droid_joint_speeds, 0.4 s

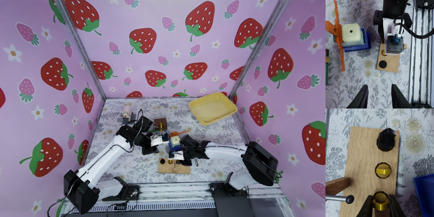R joints 50 87 41 -21 -19 -37, 162 -29 44, 0 51 -86, 100 2 1, 22. L joints -36 71 65 -63 23 45, 179 100 200, 4 -52 -85, -100 -9 0, 33. Camera -128 76 911, 64 -2 -77, -3 -100 0

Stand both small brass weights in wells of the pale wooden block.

[0.01, 0.00, -0.01, 0.01, 0.00, 0.00, 0.86, 0.00, 0.00, 0.00, 0.00, 0.00, 0.00, 0.63]
